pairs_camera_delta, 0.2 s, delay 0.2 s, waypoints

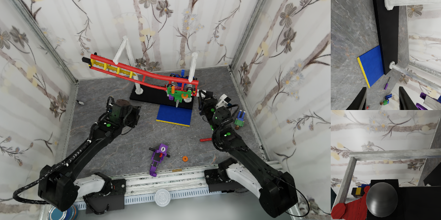R 168 -76 815, -30 -82 48, -1 51 86, 19. L -138 10 882, 35 -28 89, 21 -91 -36, 43. Camera 961, -2 -51 -86

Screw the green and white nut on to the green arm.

R: position x=+0 y=+0 z=+0 rotation rx=+0.1 ry=-0.4 rz=-0.2 grip=-15 | L: position x=-35 y=+25 z=+28 rotation rx=-10.5 ry=-5.1 rz=+4.7 grip=+1
